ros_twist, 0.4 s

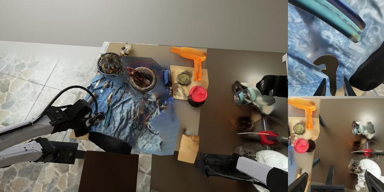R 274 -451 303, 44 -1 -90, -1 -100 0, 92. L 136 255 14, 8 -17 -98, -90 -43 1, 27. Camera -4 -24 858, 35 3 -94, 8 -100 0

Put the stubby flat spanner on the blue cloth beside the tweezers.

right_twist: {linear: {x: 0.000, y: 0.000, z: 0.000}, angular: {x: 0.00, y: 0.00, z: 0.00}}
right_gripper: {position: 0.092}
left_twist: {linear: {x: -0.004, y: -0.002, z: -0.003}, angular: {x: -0.01, y: 0.01, z: 0.00}}
left_gripper: {position: 0.023}
